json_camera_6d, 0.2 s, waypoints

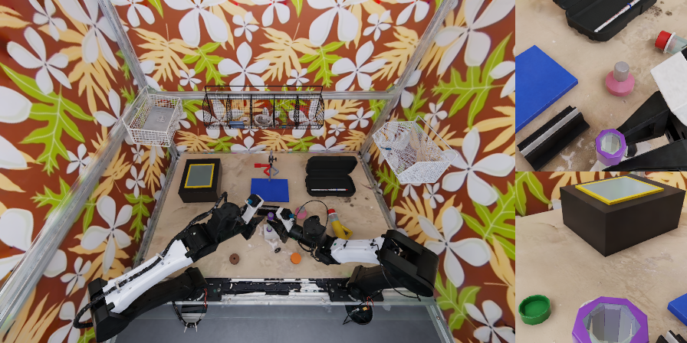R 53 195 802, -83 -30 48, 54 -65 53, 19. L 4 157 714, 67 -14 73, 65 59 -49, 31. Camera 896, -1 -63 -78
{"right": {"position": [0.053, 0.195, 0.802], "rotation": [-0.151, -0.695, -0.703, 0.544, -0.652, 0.528], "gripper": 0.019}, "left": {"position": [0.004, 0.157, 0.714], "rotation": [0.362, -0.797, -0.483, 0.647, 0.588, -0.485], "gripper": 0.031}}

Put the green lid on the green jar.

{"right": {"position": [0.053, 0.195, 0.802], "rotation": [-0.151, -0.695, -0.702, 0.544, -0.652, 0.528], "gripper": 0.009}, "left": {"position": [-0.049, 0.202, 0.766], "rotation": [0.384, -0.868, -0.315, 0.758, 0.491, -0.429], "gripper": 0.047}}
